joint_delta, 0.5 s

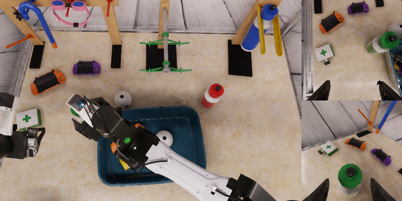R joints 57 118 84 10 -2 0, 324 203 172, 47 79 -40, 86 -52 -2, 68. L joints 9 60 64 -63 7 12, 254 327 224, 53 -4 -84, -8 -100 0, 79. Camera 154 -4 754, 34 1 -94, 2 -100 0

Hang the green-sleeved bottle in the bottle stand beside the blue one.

R500552556476496503501 L500500500500500500501
